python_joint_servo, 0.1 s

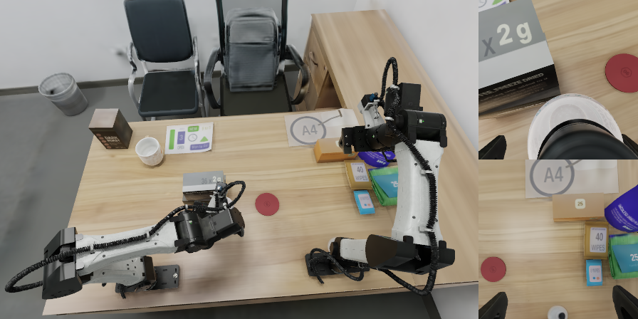R joints -13 77 98 -84 -7 -11, 274 -353 317, 47 1 -88, 0 -100 -2, 94. L joints -75 75 52 -43 -35 -48, 166 59 151, 64 -17 -75, -32 -95 -5, 94. Camera -110 4 919, 51 -2 -86, -8 -100 -2
right.servo_j([-0.233, 1.341, 1.716, -1.471, -0.119, -0.193])
right.gripper.move(0.094)
left.servo_j([-1.310, 1.302, 0.907, -0.758, -0.603, -0.832])
left.gripper.move(0.094)

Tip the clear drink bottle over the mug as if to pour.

left.servo_j([-1.302, 1.308, 0.901, -0.699, -0.572, -0.805])
